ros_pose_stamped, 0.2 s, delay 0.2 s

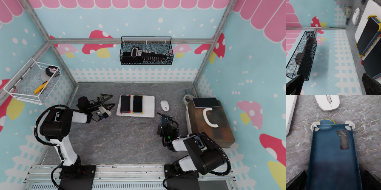R 280 -258 13, 73 -10 -67, -14 -99 0, 99. L 413 135 174, 41 -91 -1, -2 1 -100, 100. Camera -115 -71 896, 63 -1 -78, -1 -100 1
right_pose: {position: {x: 0.2796, y: -0.2579, z: 0.0134}, orientation: {x: 0.912, y: -0.064, z: 0.405, w: 0.028}}
right_gripper: {position: 0.0988}
left_pose: {position: {x: 0.4132, y: 0.1353, z: 0.1737}, orientation: {x: -0.154, y: 0.694, z: -0.688, w: 0.144}}
left_gripper: {position: 0.0995}

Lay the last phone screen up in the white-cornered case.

right_pose: {position: {x: 0.2845, y: -0.2565, z: 0.0181}, orientation: {x: 0.907, y: -0.064, z: 0.415, w: 0.027}}
right_gripper: {position: 0.0998}
left_pose: {position: {x: 0.4132, y: 0.1353, z: 0.1738}, orientation: {x: -0.153, y: 0.694, z: -0.688, w: 0.144}}
left_gripper: {position: 0.0998}
